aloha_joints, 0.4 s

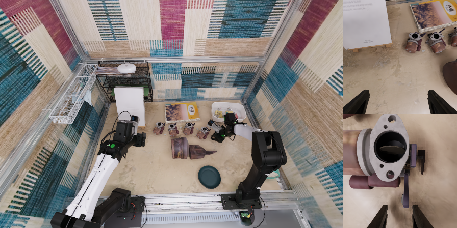R joints 1 104 61 -26 -21 -42, 382 -237 23, 30 37 -88, 74 -67 -3, 32. L joints -15 58 57 -45 -2 -2, 292 234 221, 67 -13 -73, -20 -98 -1, 79. Camera -111 54 895, 63 -1 -78, -3 -100 -1
[-0.255, 1.017, 1.002, -0.777, -0.035, -0.042, 0.89, 0.014, 1.819, 1.064, -0.458, -0.365, -0.740, 0.36]

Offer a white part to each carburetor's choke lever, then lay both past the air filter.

[-0.211, 0.992, 0.949, -0.828, 0.007, -0.004, 0.89, -0.085, 1.600, 1.190, -0.782, -0.454, -0.829, 0.64]
